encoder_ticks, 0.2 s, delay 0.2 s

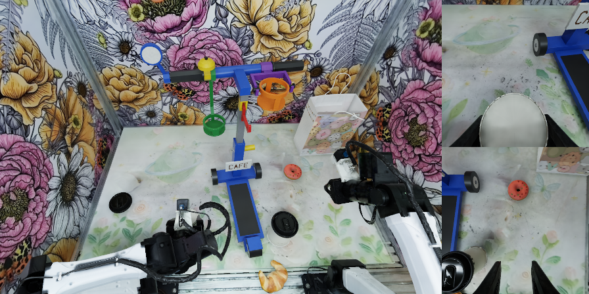R joints -1 55 66 -67 -5 -8, 234 -292 236, 56 9 -82, 15 -99 0, 34. L joints -72 51 34 -47 -51 -59, 182 169 141, 82 -2 -57, -2 -100 2, 64. Camera -109 72 860, 64 -2 -77, -3 -100 0
2037,2669,2797,1285,1989,1960,34,1231,2626,2432,1512,1465,1372,64

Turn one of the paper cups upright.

2037,2669,2797,1285,1989,1960,34,1230,2629,2429,1508,1465,1371,62
